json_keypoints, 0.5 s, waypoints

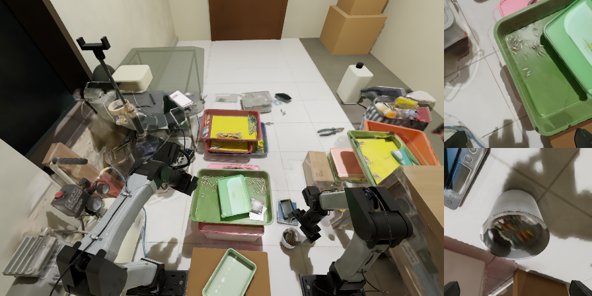R 212 -258 137, -14 23 -96, -86 -51 0, 92. L 304 222 404, 39 -18 -90, -42 -91 0, 91. Camera -69 48 1041, 65 4 -76, 3 -100 -3
{"right": {"points": [228.5, -284.9, 252.6, 260.2, -229.6, 136.6, 164.0, -286.1, 137.0]}, "left": {"points": [258.1, 244.1, 513.0, 280.7, 172.2, 404.4, 327.9, 272.7, 404.4]}}

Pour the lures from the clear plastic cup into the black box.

{"right": {"points": [245.3, -312.3, 217.5, 263.4, -235.2, 111.3, 167.1, -292.7, 112.4]}, "left": {"points": [258.1, 244.2, 512.9, 280.6, 171.8, 404.3, 328.1, 273.1, 404.3]}}
